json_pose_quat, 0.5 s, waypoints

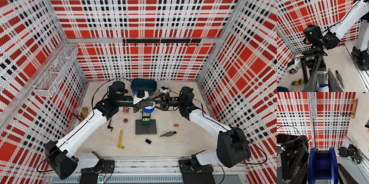R 279 -38 314, -2 100 1, 1 1 -100, 47. L 231 -14 386, 8 -98 -16, -97 -4 -25, 17. Camera -125 52 895, 64 0 -77, -1 -100 0
{"right": {"position": [0.279, -0.038, 0.314], "rotation": [0.710, -0.705, -0.008, 0.004], "gripper": 0.047}, "left": {"position": [0.231, -0.014, 0.386], "rotation": [0.374, 0.488, -0.584, 0.530], "gripper": 0.017}}

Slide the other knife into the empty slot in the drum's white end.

{"right": {"position": [0.279, -0.038, 0.313], "rotation": [0.707, -0.707, -0.009, 0.003], "gripper": 0.034}, "left": {"position": [0.237, -0.013, 0.382], "rotation": [0.372, 0.499, -0.583, 0.522], "gripper": 0.004}}
